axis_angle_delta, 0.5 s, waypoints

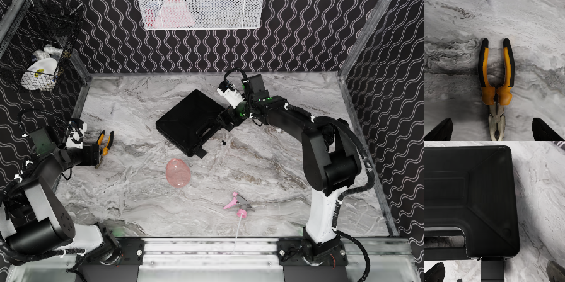R 462 -63 104, 47 51 -72, 74 -68 0, 93. L 319 420 79, 63 -4 -78, -6 -100 1, 75. Camera -102 -22 852, 51 2 -86, 0 -100 -2

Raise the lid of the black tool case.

right position: 0.3 0.3 -1.9; rotation: -0.64 0.77 0.01 3.3; gripper: 9.3
left position: 0.0 0.0 0.0; rotation: -0.50 0.86 -0.12 0.1; gripper: 7.5
